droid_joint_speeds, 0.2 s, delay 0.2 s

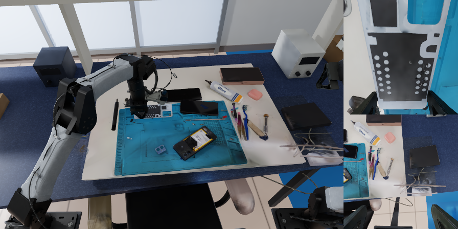R joints -12 77 98 -85 -7 -12, 275 -438 310, 45 2 -89, 2 -100 -1, 92. L joints -30 150 138 -76 1 55, 436 137 25, 2 -3 -100, -100 -8 -2, 70. Camera -157 19 710, 64 -1 -77, -1 -100 0

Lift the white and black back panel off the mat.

[0.00, 0.00, 0.00, 0.00, 0.00, 0.00, 0.00, 0.01, 0.01, 0.02, -0.01, 0.01, 0.00, 0.36]
